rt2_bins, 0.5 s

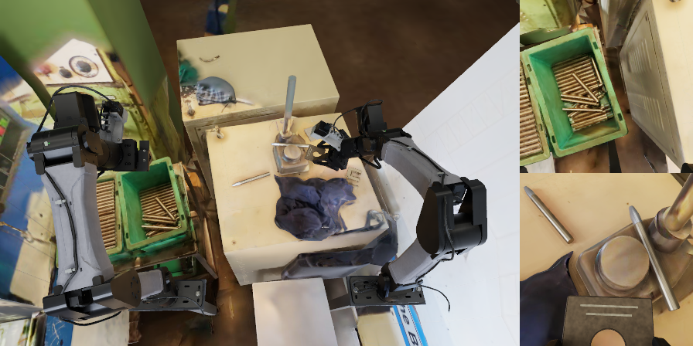R 381 -140 135, 27 67 -69, 93 -36 2, 54. L 276 353 303, 45 -1 -89, -1 -100 1, 92. Camera -89 45 908, 46 0 -89, -2 -100 -1

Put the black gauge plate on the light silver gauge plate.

0 163 103 110 128 129 126 217 128 128 128 128 128 128 0
